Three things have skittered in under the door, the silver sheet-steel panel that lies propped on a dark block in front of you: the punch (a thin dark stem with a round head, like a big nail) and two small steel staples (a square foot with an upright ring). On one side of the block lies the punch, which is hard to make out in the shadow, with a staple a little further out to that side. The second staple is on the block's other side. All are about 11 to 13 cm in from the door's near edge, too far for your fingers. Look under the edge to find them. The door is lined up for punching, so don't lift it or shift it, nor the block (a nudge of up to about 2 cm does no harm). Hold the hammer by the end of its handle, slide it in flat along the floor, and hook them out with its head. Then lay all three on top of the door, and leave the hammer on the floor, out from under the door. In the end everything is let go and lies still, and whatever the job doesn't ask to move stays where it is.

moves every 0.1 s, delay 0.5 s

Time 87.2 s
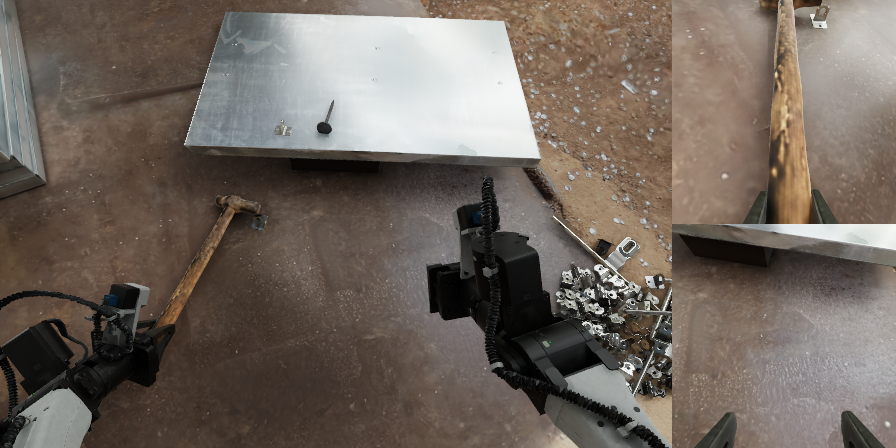C563 R538666316489572568599500516070 L424694301535565567593483467027

L470489513517498511490
L471488515516497511490
L470488516516497512490
L470488516516497512490
L470489517517497512490
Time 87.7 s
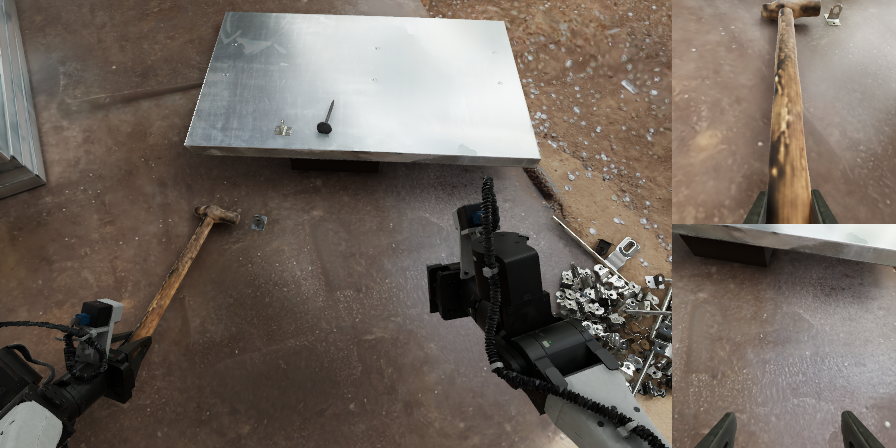C563 R538666316489572568599500516070 L418694297534562571593487467027

L469490517517497512490
L469489517517496513490
L468489517516496513490
L468486517515496514490
L467483517514496514490
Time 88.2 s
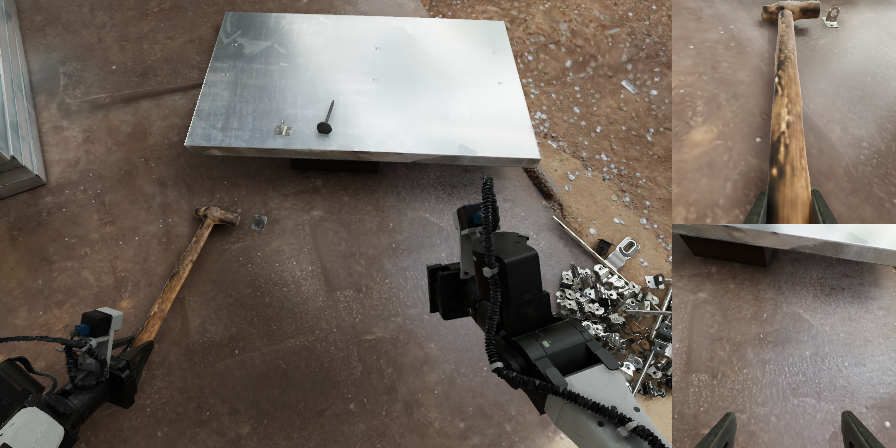C563 R538666316489572568599500516070 L418698296536557574593485467027

L467481517513496514490
L468481517512496513490
L468481517512496513490
L467480517512496513490
L469481517512496513490
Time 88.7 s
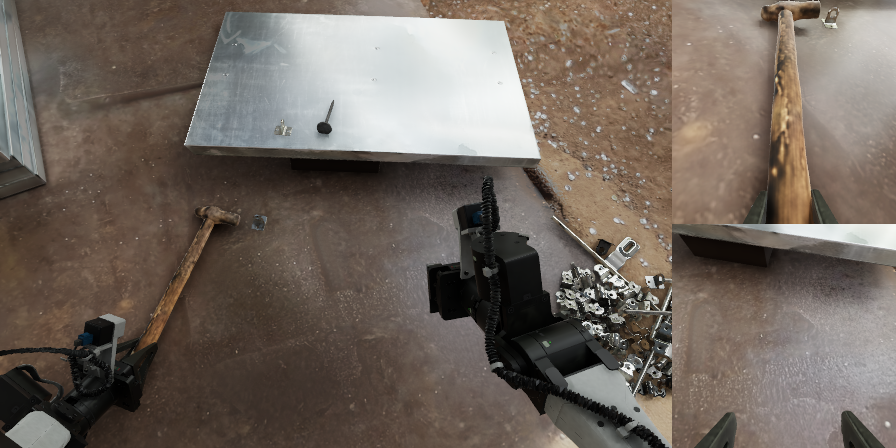C563 R538666316489572568599500516070 L419700296536553577593486466027

L470482516511497513490
L472483515510497513490
L477486514509498512490
L483489511507499510490
L488492508505499508490
L491494506503500506490
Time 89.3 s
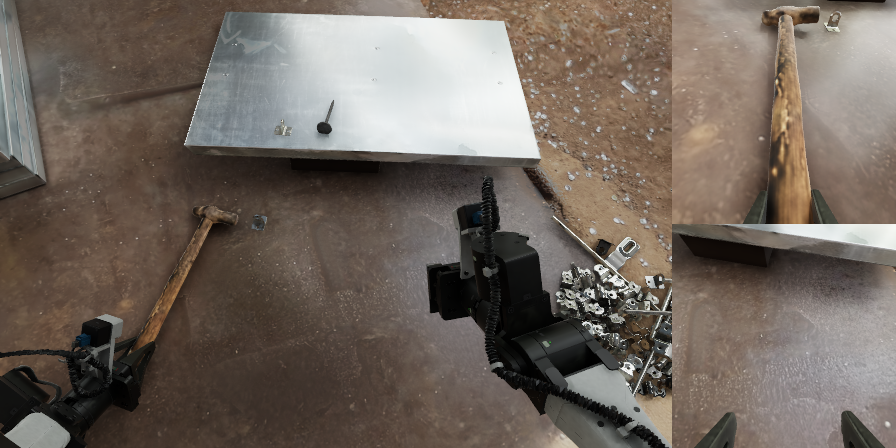C563 R538666316489572568599500516070 L417699297534552579594489467027

L494496504502500505490
L496498502501500504490
L498500501
hold
hold
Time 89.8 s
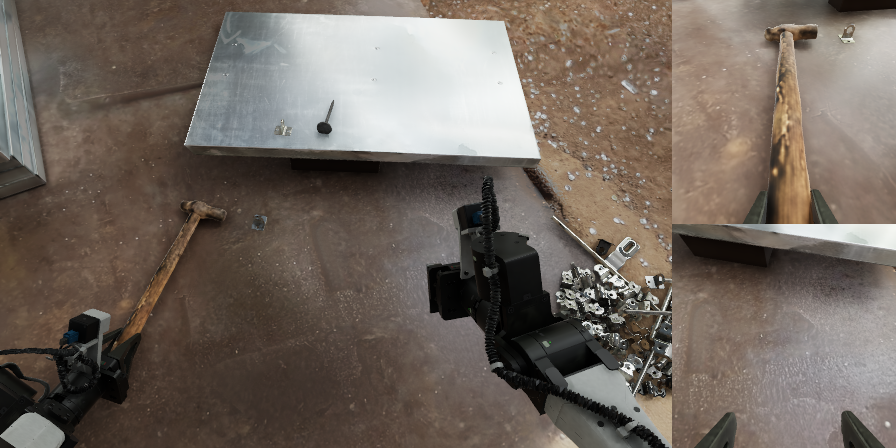C563 R538666316489572568599500516070 L412696300529549582595497468027

hold
hold
hold
hold
hold
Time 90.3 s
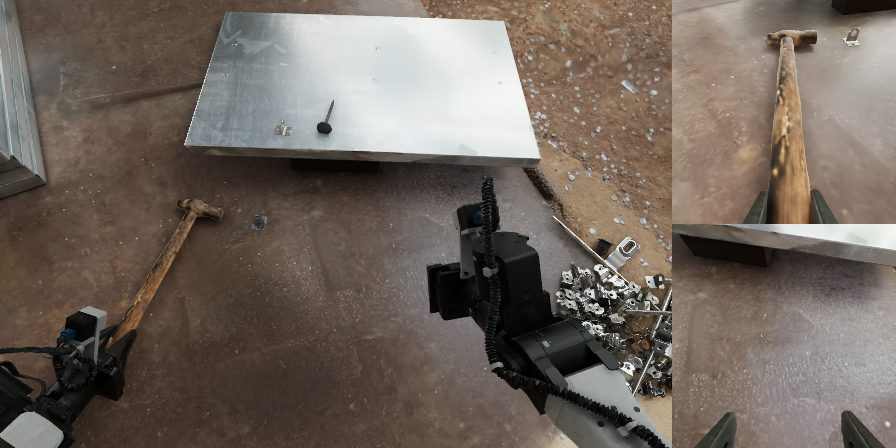C563 R538666316489572568599500516070 L411695301528548583595500468027

hold
L500501499
L500502498
L500502498
L501502499
L502502499
L501504499500500498490
L501506499501500498490
L501508499502500497490
L502510499503500496490
L503510498502500496524
L504509497501500495524
L505508497500500495521
L507511494498499493500
L507513493496499493500
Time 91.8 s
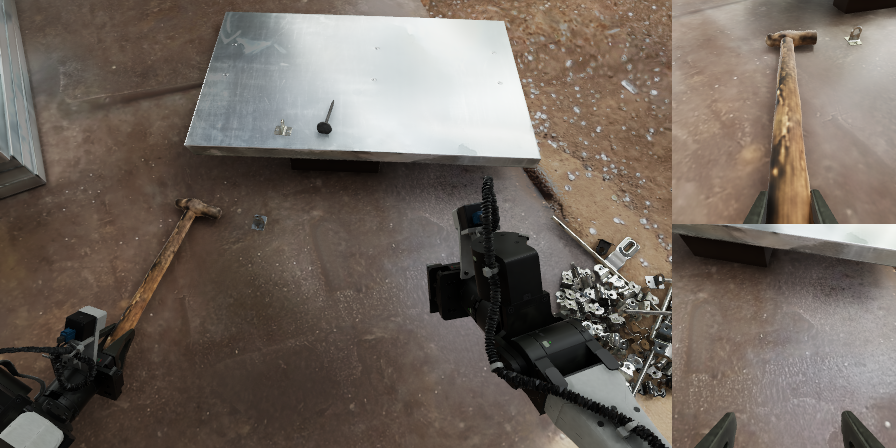C563 R538666316489572568599500516070 L410696301527547584595503468028

L508515493495499492500
L508514493495499493500
L509491497489499496500
L508466501484499501500
L514462512483498504500
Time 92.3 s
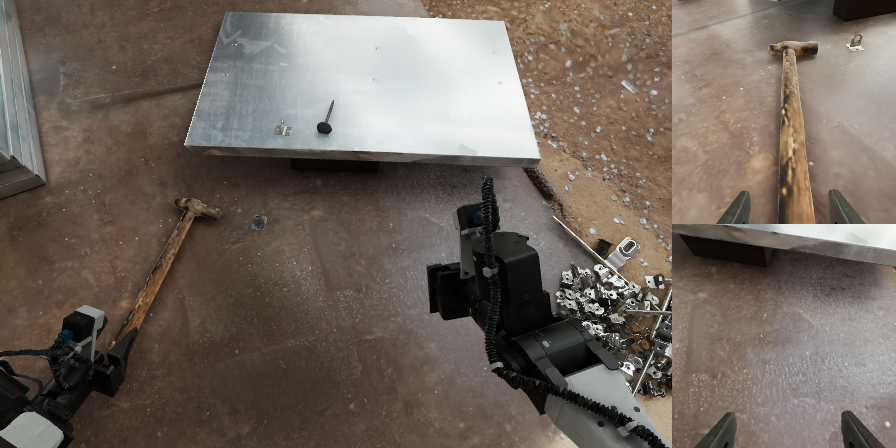C563 R538666316489572568599500516070 L409694302527544586594507467050

L522470521484498504500
L529494518483495499500
L528507517484493498500
L523504522488491502500
L521500526493491504500
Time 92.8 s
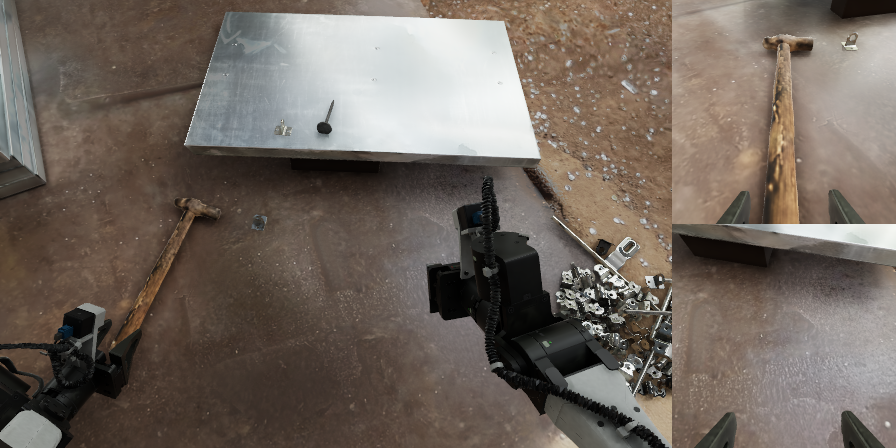C563 R538666316489572568599500516070 L411687304527550583594505467050

L519497530496491506500
L517496532498490506500
L516496534499490507500
L515496537499490507500
L515494541500490507500
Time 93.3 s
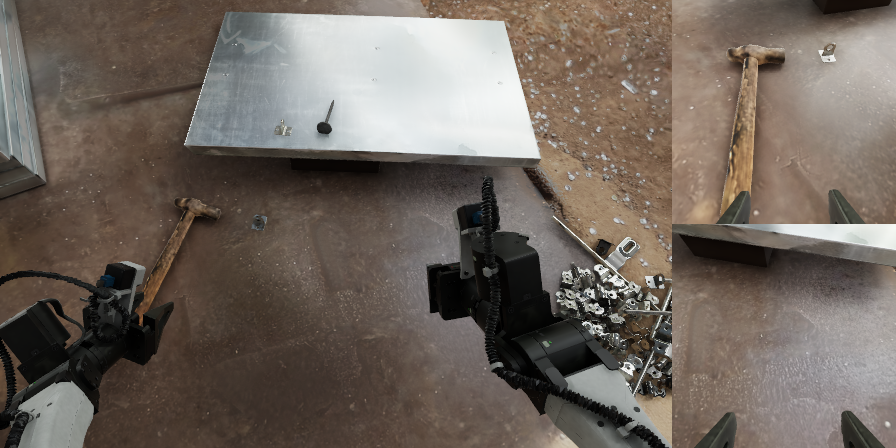C563 R538666316489572568599500516070 L428688312531563571593495464050

L514489543502490507500
L515487544503490507496
L516487544503490507500
L515488542504491506500
L508487535505492506500
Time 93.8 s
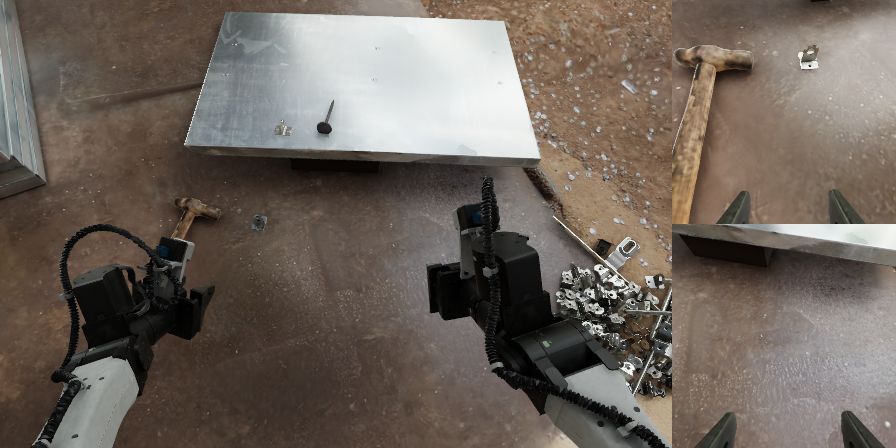C563 R538666316489572568599500516070 L441692320528570566594493467050

L505487530505492505500
L504486529505493505500
L506486529505494505500
L506487527505495505500
L504489523504495505500
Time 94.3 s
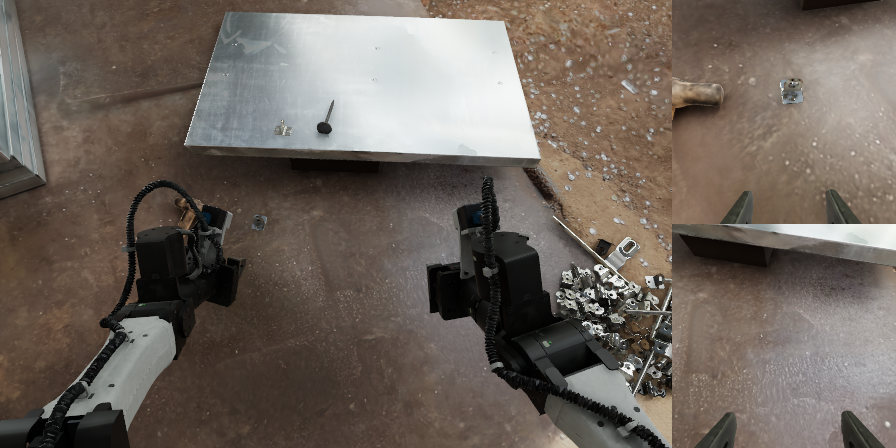C563 R538666316489572568599500516070 L452693331524573563595494470047

L502489520504495505500
L501489519504495505500
L501490518504495505500
L502490518503496504500
L502490517503496504500
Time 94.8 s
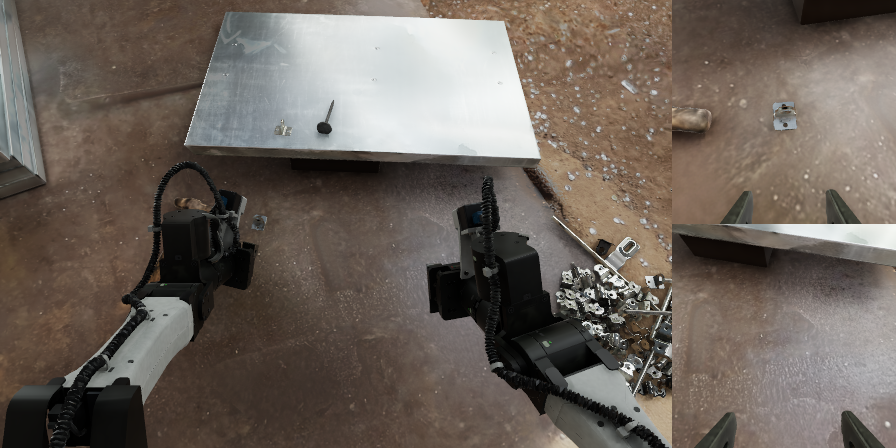C563 R538666316489572568599500516070 L456692337522574564596495472047

L500490515503496504500
L498491512503497505500
L496492510503497505500
L496492510503497505500
L496491510503497505500
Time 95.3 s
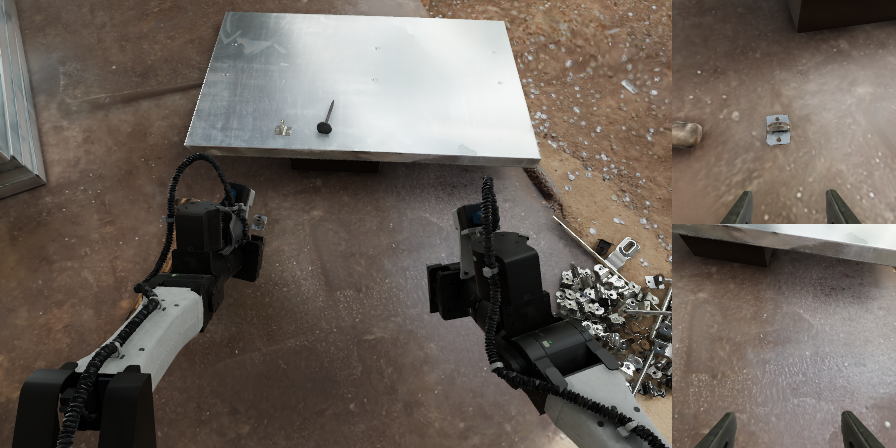C563 R538666316489572568599500516070 L459692340521574564596496474046

L496492510503497504500
L497493508502498504500
L497496505501498503500
L498499501
hold
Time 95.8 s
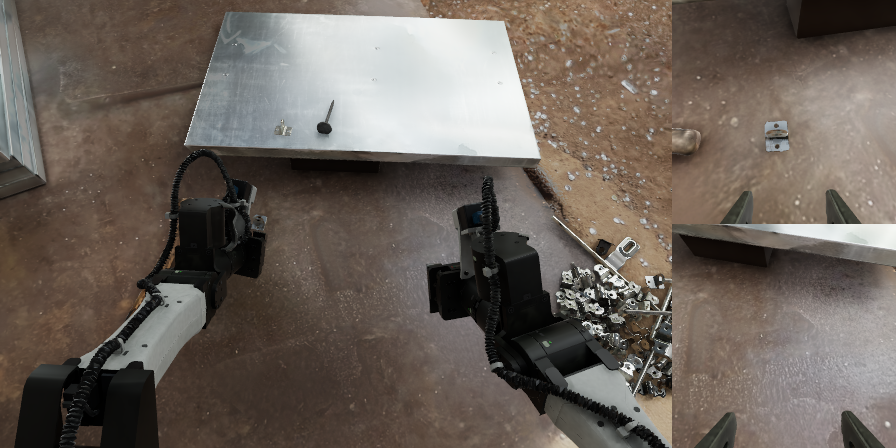C563 R538666316489572568599500516070 L459692341520573565597496474046

hold
hold
hold
hold
L503511510500499499500
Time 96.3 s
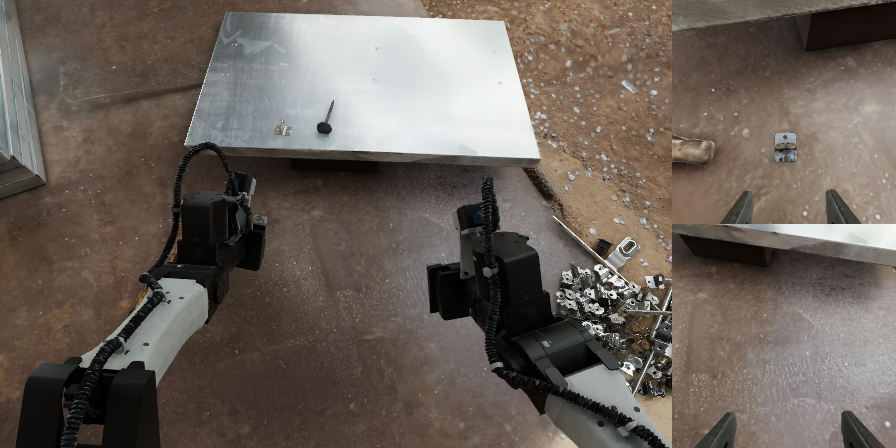C563 R538666316489572568599500516070 L458690343516573567597500477046

L505522519500498499500
L505520519
L504513521504498499500
L503503525507498499500
L504501530508498499500
L504503528507498499500
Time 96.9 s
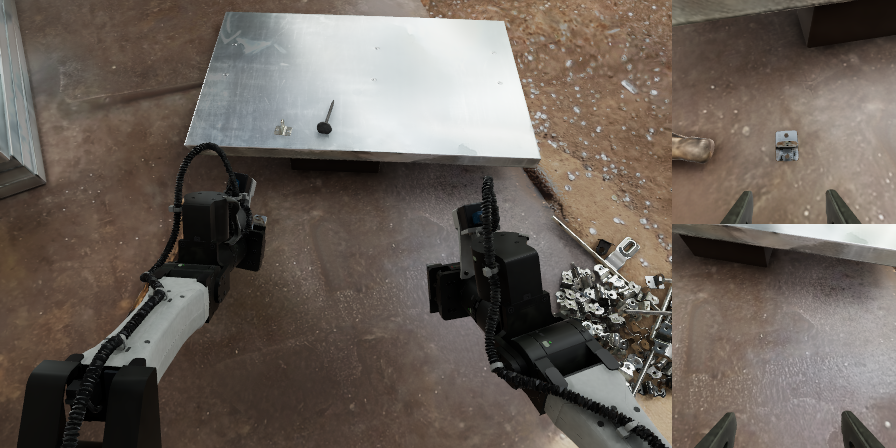C563 R538666316489572568599500516070 L459696344515576563597500477046

L503500520507499499500
L502497514506499499500
L500496508504499499495
L500497507504499499495
L501497506504499499493
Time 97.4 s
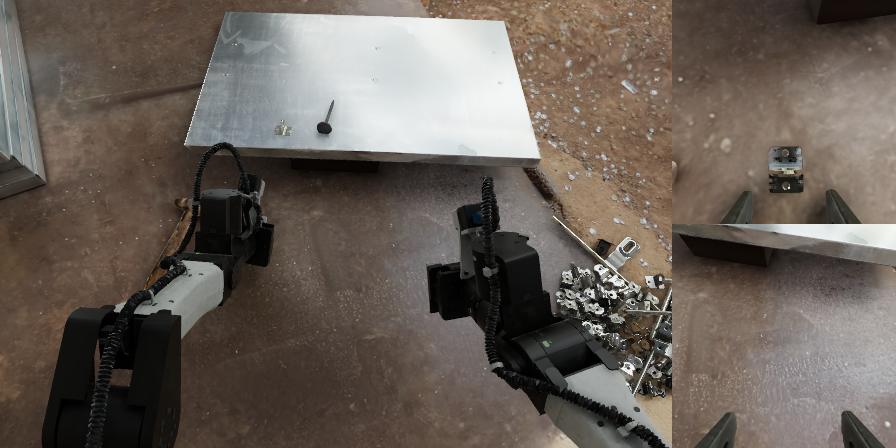C563 R538666316489572568599500516070 L460702350514576563598500478046

L501497506504499499493
L501497505503499499493
L500497504502499499493
L500498502501500499493
L500499501501500500493
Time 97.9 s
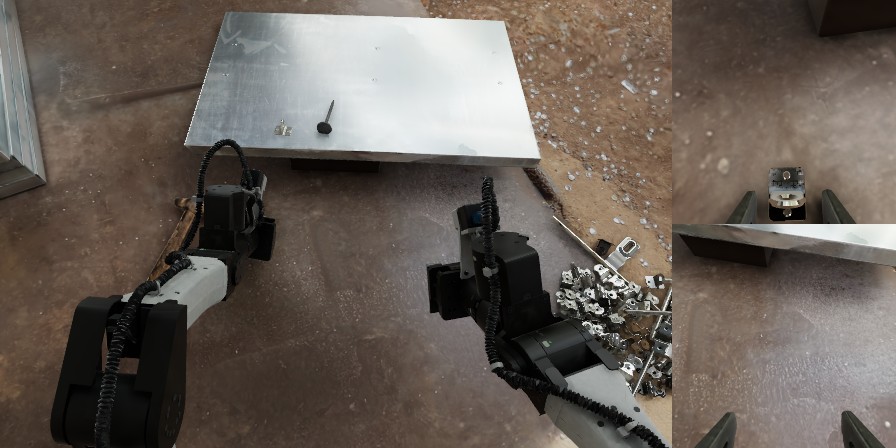C563 R538666316489572568599500516070 L460702352514575565598501478040

L500500500500500500493
L500500500500500500493
L499501499499500500493
L500501499499500500493
L500501499499500500495
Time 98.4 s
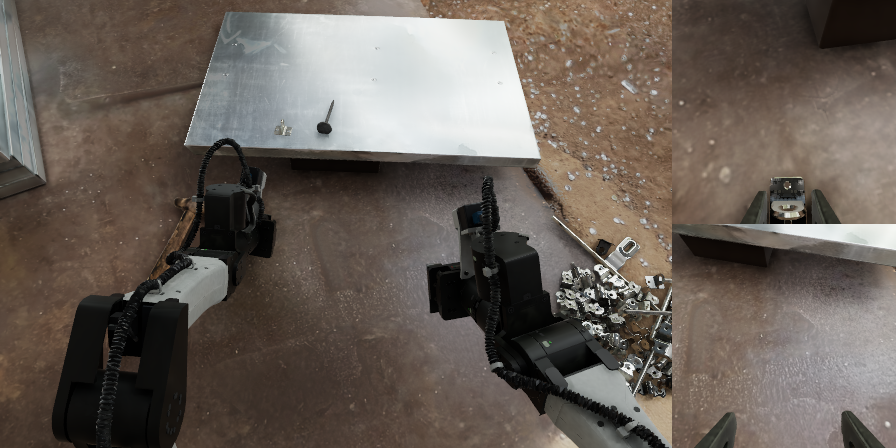C563 R538666316489572568599500516070 L460702353514573567598500479026

L500501499499500500495
L500488499499500500506
L499474499
L500459499
L500444499
